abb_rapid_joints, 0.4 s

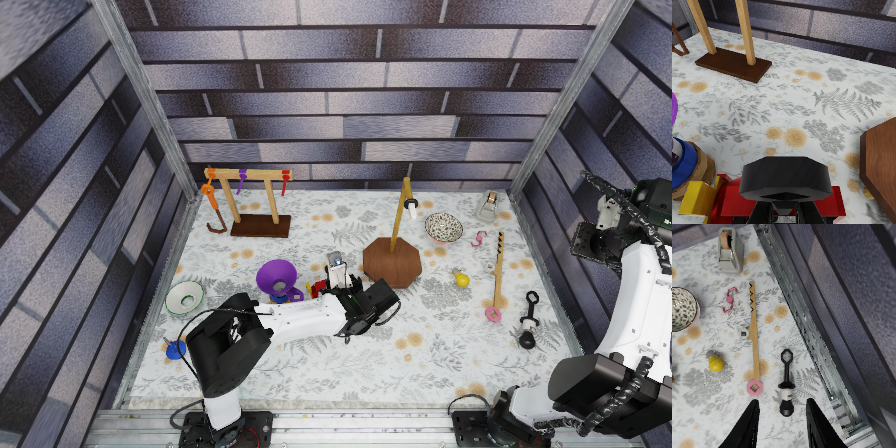R joints -31 81 98 -74 -4 -6, 290 -467 300, 49 -22 -84, -40 -91 0, 35. L joints -58 102 65 -30 -61 -65, 321 68 131, 84 30 -44, 34 -94 1, 16. Camera -120 59 893, 63 0 -78, 0 -100 0
T_ROB_R: MoveAbsJ [-31.3,81.3,97.9,-73.8,-4.0,-6.2], vmax, fine, tool0;
T_ROB_R: g_MoveTo 35.0;
T_ROB_L: MoveAbsJ [-58.4,102.1,65.3,-29.8,-61.3,-65.1], vmax, fine, tool0;
T_ROB_L: g_MoveTo 15.9;

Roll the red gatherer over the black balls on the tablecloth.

T_ROB_R: g_MoveTo 35.4;
T_ROB_L: MoveAbsJ [-57.8,103.3,59.3,-22.7,-62.1,-63.5], vmax, fine, tool0;
T_ROB_L: g_MoveTo 0.0;
